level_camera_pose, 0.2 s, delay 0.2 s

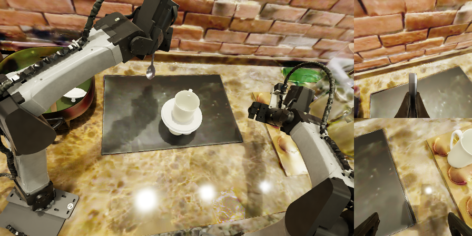R 436 546 386, 13 77 63, 98 -1 -20, 93. L 3 365 523, 13 46 88, 99 -1 -14, 8. Camera 710, 15 85 51, 98 -18 0
R609637346513577563598499480093 L501591381513546588599499486008

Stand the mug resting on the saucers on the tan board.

R597625346505568573600500493093 L485593381509553584599498490000
